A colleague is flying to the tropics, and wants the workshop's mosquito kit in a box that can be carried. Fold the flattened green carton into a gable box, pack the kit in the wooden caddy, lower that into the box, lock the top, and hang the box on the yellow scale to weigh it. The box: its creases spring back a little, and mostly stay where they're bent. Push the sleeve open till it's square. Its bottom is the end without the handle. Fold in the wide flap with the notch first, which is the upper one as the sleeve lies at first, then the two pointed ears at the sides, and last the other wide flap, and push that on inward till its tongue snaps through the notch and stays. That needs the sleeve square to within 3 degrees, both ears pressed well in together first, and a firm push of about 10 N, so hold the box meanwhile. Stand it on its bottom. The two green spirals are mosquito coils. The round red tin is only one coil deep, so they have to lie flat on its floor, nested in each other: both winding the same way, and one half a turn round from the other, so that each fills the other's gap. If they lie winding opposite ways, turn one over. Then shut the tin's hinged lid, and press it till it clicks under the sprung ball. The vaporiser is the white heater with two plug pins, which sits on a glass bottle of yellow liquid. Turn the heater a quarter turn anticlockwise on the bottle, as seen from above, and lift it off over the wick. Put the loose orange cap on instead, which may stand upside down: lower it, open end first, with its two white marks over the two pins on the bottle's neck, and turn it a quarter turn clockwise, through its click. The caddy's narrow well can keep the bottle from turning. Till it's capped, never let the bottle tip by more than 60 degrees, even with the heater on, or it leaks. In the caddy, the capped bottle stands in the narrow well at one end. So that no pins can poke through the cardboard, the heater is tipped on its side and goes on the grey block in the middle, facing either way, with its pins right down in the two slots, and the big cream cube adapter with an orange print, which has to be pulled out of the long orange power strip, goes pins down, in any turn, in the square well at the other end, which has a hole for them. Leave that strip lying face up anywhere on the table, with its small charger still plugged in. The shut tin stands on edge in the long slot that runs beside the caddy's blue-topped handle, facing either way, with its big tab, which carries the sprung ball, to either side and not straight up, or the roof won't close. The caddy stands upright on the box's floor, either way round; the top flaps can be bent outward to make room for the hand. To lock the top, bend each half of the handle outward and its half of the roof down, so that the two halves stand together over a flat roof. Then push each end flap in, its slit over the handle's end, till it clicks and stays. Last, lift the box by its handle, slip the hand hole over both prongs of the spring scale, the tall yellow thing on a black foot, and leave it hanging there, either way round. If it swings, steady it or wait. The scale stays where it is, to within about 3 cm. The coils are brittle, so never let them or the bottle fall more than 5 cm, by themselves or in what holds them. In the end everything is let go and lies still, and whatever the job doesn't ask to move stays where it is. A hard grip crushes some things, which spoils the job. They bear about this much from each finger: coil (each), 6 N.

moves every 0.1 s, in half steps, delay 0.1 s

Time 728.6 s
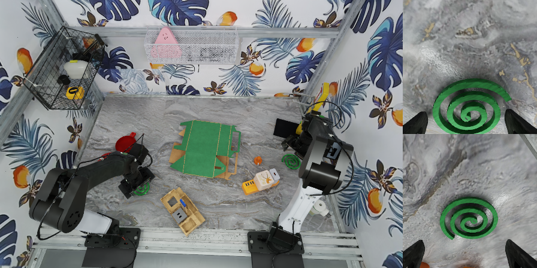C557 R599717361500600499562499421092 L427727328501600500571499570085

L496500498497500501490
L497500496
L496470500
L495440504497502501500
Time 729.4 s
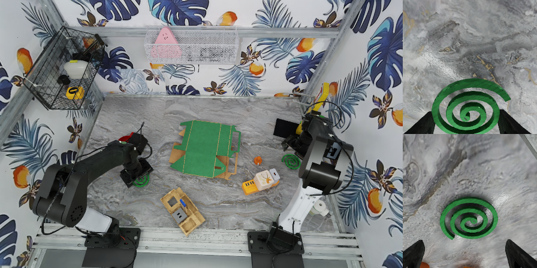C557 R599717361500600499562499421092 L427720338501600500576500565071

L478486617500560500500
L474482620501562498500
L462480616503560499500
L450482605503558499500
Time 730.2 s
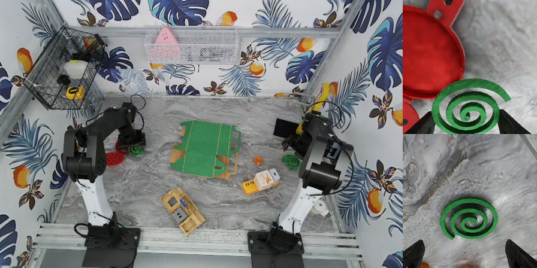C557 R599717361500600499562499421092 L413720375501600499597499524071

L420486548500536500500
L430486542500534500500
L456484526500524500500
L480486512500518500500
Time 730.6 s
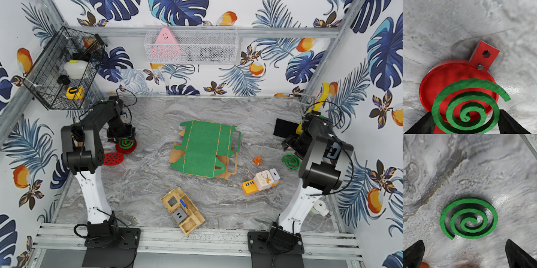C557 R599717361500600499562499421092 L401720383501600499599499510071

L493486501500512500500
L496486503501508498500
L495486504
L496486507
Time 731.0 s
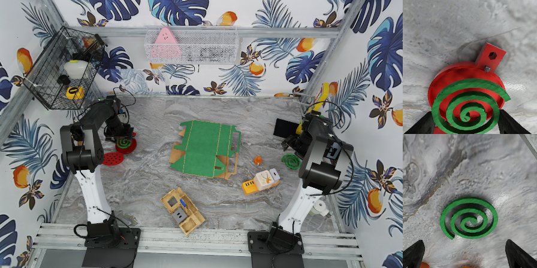C557 R599717361500600499562499421092 L399720383501600497600499505071

L498488508
L499490506
L499494502
hold
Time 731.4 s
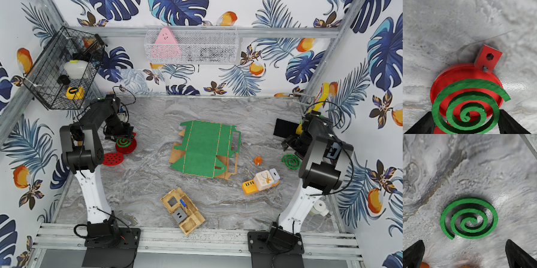C557 R599717361500600499562499421092 L399719384501600498600499503071

hold
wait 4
R501512498500518500500 L498514499
R504524497502536501500 L496532495
R505534496502548501500 L497538494
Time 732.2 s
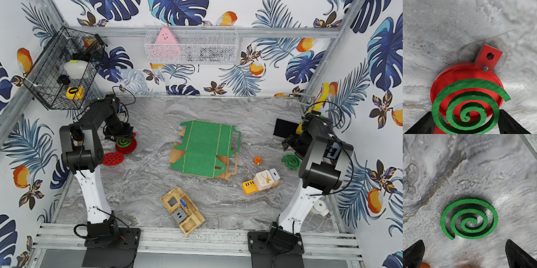C557 R599717361500600499559499419092 L399719384501600498600499503071

R506544489499554502500 L498540492
R503544490497542501500 L498532499
R501542494497530501500 L499530502
R497540494497518501500 L500524500
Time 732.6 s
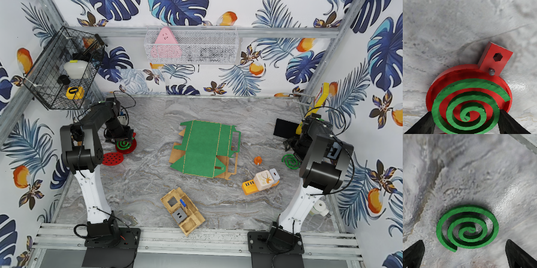C557 R600721361501600500541500409092 L398723383501600498600499504071

R497536494497510501500 L500522496
R498530492497506501500 L501520494
R498522492 L501520494
R496518491 L502520492
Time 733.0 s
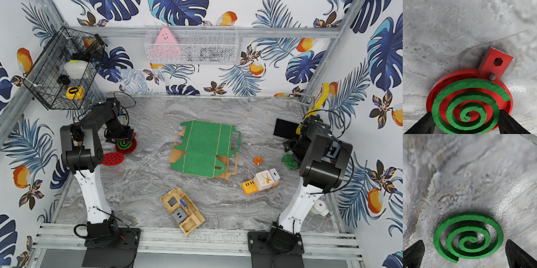C557 R600724361501600501536501407092 L398724384501600500600499504071

R495516488 L501516494
R495516488495502502500 L500514496
R493516487495502502500 L501510498
R495514488 L501506498
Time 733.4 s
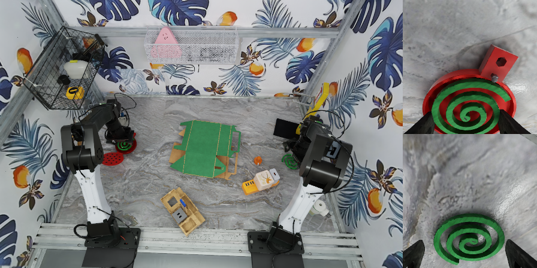C557 R600725361501600501536501407092 L398726383501600499600499504071

R498510492
R499504497
hold
hold
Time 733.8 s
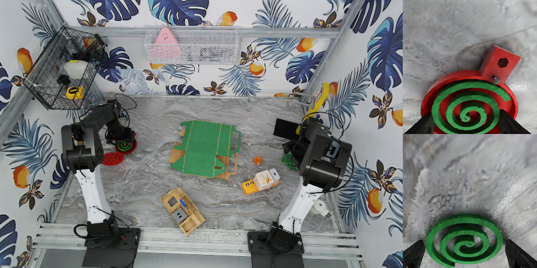C557 R600726360500600499535499406092 L398726383501600498600499504071

R500500500500500500488 L501498498502500501506
R500500500500500500488 L501498498502500501506
R500500500500500500494
L499494502
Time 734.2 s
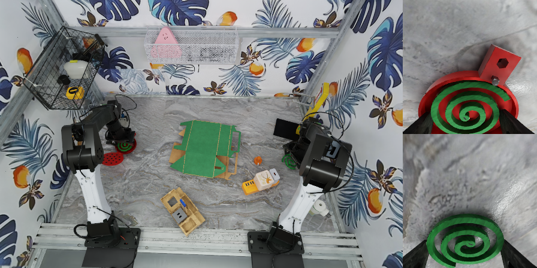C557 R600726360500600499535499406081 L398727383502600498600499504076

L500482500
L500474500
L499468502
L499462502
L499462502
L499456506
L497452510
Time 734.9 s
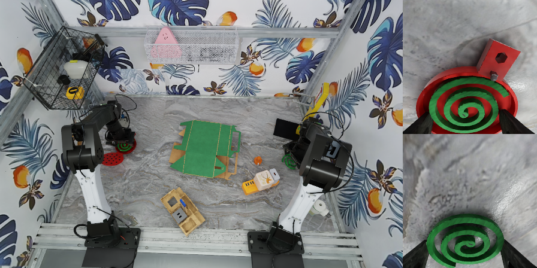C557 R600726360500600499535499406081 L398726382502600496600498504077

L498448512506498501500
L497446514508498502500
L497450514508500502500
L499458511508500502500
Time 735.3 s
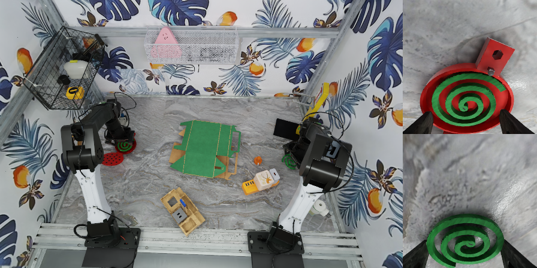C557 R600726360500600499535499406081 L398724382502600496600498504077

L499460511508500502500
L498462512508500502500
L498462512508498502500
L498462512510498503500
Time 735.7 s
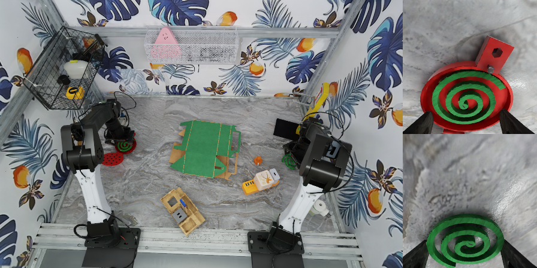C557 R600726360500600499535499406081 L398724382502600495600498504077

L498466512508500502500
L498476508506500501500
L497490505
hold
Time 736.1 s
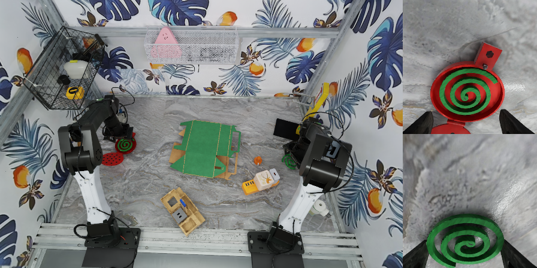C557 R600726360500600499535499406081 L398719384501600499600499504077

L499506497
L499506497
L501506498
L501506498
L501506498
L499506497
L499506497
L501506498
L501506498
L501506498
L499506497
R496480498 L499506497
R490460497 L501504498
R488446496
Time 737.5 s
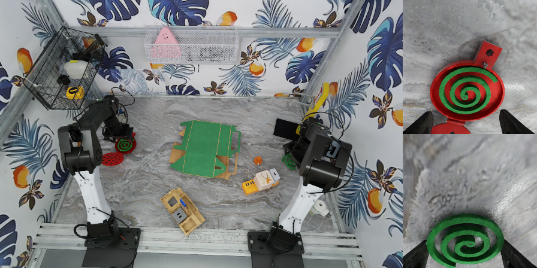C557 R600726360500600499535499406081 L398719383502600499600499504077

R489434494
R492436502
R495442509508500498500
R497454510508500498500
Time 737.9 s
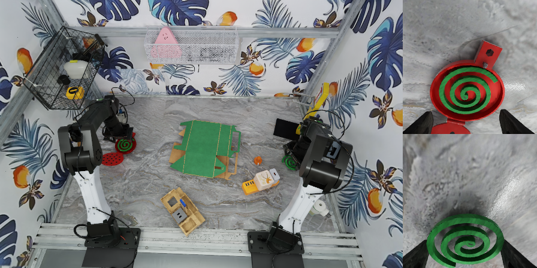C557 R598723358499600496534497406081 L398719383502600499600499504077

R499462511506500497500
R501464512508500498500
R500464513508500498500
R501468512508500498500
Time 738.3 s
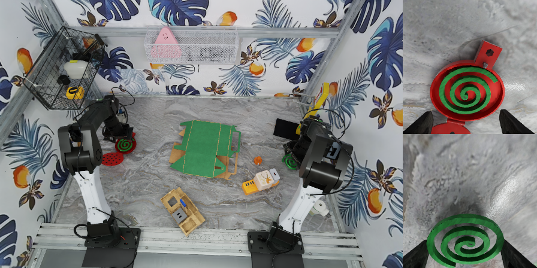C557 R598721358499600496534497406081 L398719383502600499600499504077

R500478509
R498492504
hold
R498504499
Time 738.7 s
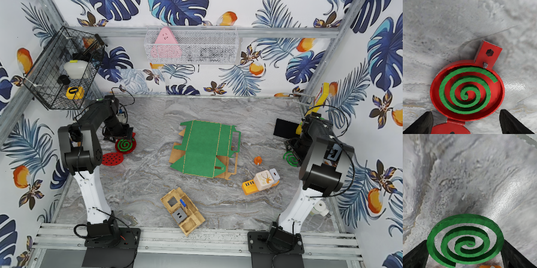C557 R598717359500600500534499406081 L398719383502600499600499504077

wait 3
R496466500
R493430501
R477396506506492501500
R460378506513482500500
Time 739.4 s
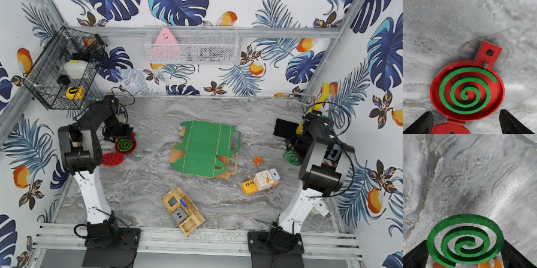C557 R598713360500600500535500406081 L398719383502600499600499504077

R429398505525464504500
R407428512535448507500
R396462517543434509500
R393486526547428509500
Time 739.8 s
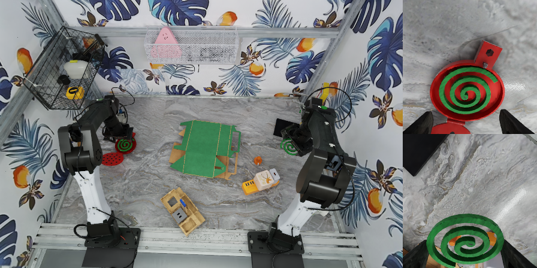C557 R587695362498599514550514414081 L398719383502600499600499504077

R396492537553426508500
R398486545560426507500
R398480545565426506500
R396474542568424505500
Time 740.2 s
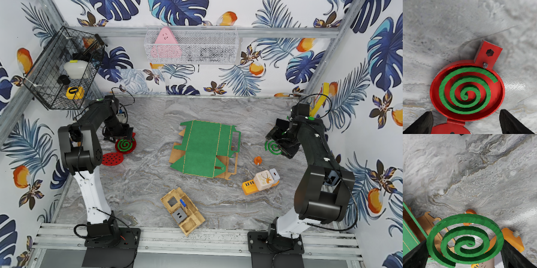C557 R570695363484594531574532441081 L398719383502600499600499504077

R395470539572424502500
R392468537573424503500
R391466530575426504500 L524478490513496489500
R391464525578426503500 L547456480527492476500
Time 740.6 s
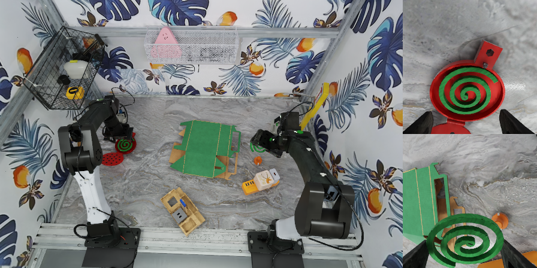C557 R553693364467582547587546481081 L398720383502600499600498504077

R391460516580426504500 L582432467547488455500
R391456512582426503500 L606400475568484441500
R392452506584428504500 L624388485580488427505
R391450500584430504500 L634392492582492419505
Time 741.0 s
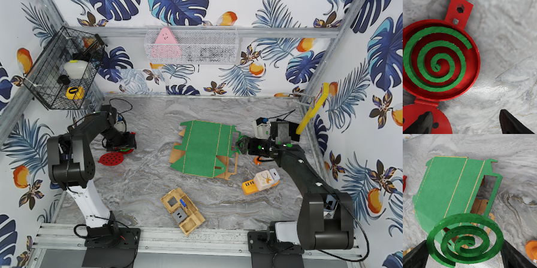C557 R536691363446565554584548526081 L409716371520597513597479509078

R392448490588432506500 L642396490577504412500
R393446483589432507500 L645394483573514407500
R398446475591434508500 L646382478568528407500
R399442468595436510500 L646372470566538406500
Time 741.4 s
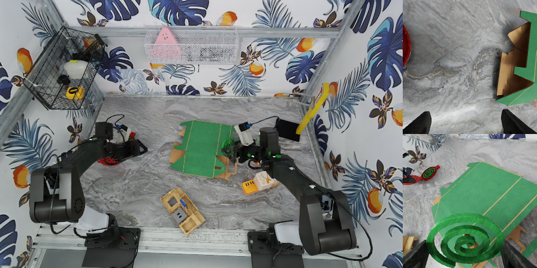C557 R520689359427546550567535565081 L428708362553575540582442501081

R403446461594436512500 L644364457562552411500
R404454455594438512500 L640362442560562414500
R407456450593440514500 L635358432555574423505
R410456443592442515500 L630358418556584430505
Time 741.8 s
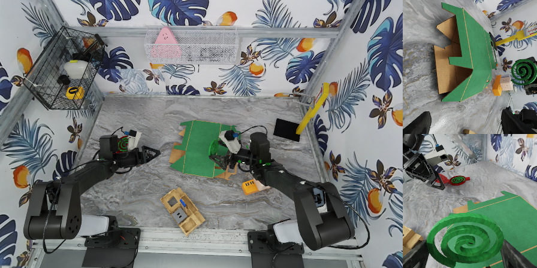C557 R504684353411525538541509591081 L449698355585538538549417474082

R417456439591444517500 L622368420552582442500
R424458439589446516500 L613386418546578452500
R438466446578454515500 L592412438536554467500
R450468453569462515500 L575428458532532479500
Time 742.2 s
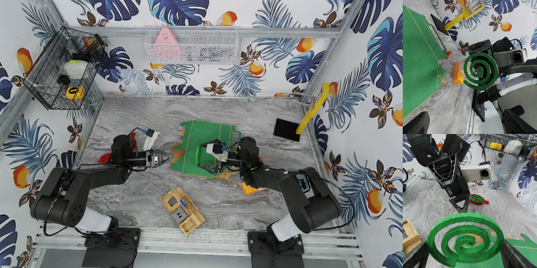C557 R490681344402510517514477596081 L470685345599508507510413451085

R471470473551476514500 L544442478525514486500
R486474488537486511500 L521452495524506490500
R495482497525494509500 L506462506518500492500
R497488501518496505500 L503466506517500493500
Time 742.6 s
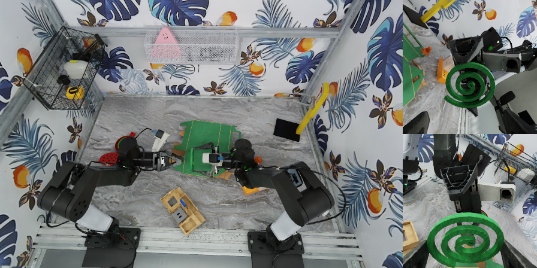C557 R486679339400503506504459591081 L477681340600502496500416446085

R497494501513498505500 L503470506516500495500
R497496501512498504500 L503472506516500495500
R499498502508498502500 L503474504514500496500
L502480501511500497500
